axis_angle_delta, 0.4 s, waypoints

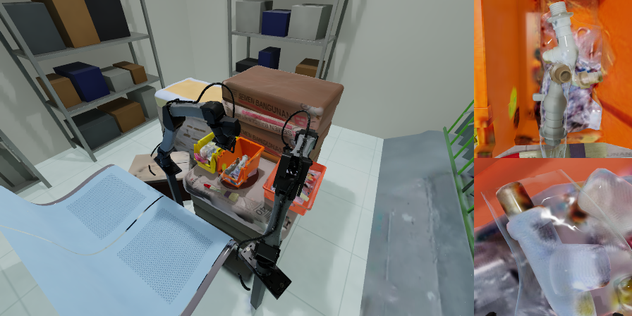R 407 -234 129, 15 11 -98, 96 -25 12, 67. L 203 42 216, 36 0 -93, 21 -97 8, 44. Camera -290 -566 841, 50 56 -66, 74 -67 0

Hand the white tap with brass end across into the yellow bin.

right position: 0.5 0.3 -1.7; rotation: 0.34 -0.79 0.51 0.1
left position: 0.3 0.2 0.0; rotation: 0.62 -0.78 0.08 1.0; gripper: 4.4
